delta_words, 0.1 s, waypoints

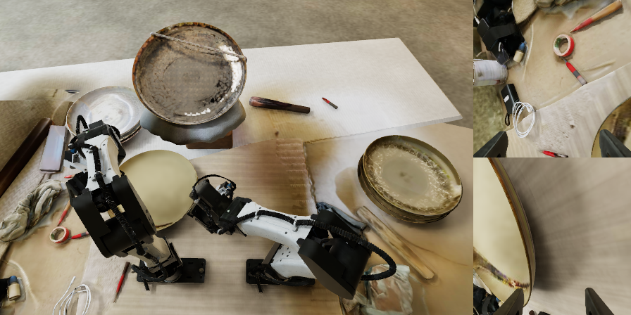R -130 794 297, -53 80 28, 69 60 -40, 51. L -435 690 312, -62 70 -35, 32 64 70, 75. Camera 858, -1 84 54, 100 1 0

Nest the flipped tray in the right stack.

R left 10 up 11 away 7 tipaway 3 cw 3 tipleft 3 close 1 L left 9 up 12 near 3 tipnear 3 tipleft 5
